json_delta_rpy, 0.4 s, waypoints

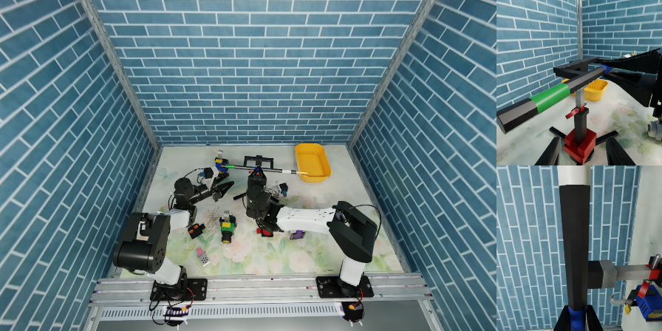R 368 8 244, 99 -12 -2, -2 1 -100, 14. L 353 126 206, 49 -87 2, -87 -49 0, 43. Camera -127 61 877, 64 -2 -77, -2 -100 1

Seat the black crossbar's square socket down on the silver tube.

{"right": {"position": {"x": -0.2, "y": -0.6, "z": -0.7}, "rotation": {"roll": 0.3, "pitch": 0.1, "yaw": -0.2}, "grip": 0.29}, "left": {"position": {"x": -0.2, "y": 0.1, "z": -0.1}, "rotation": {"roll": 0.1, "pitch": -0.1, "yaw": 0.0}, "grip": 0.47}}
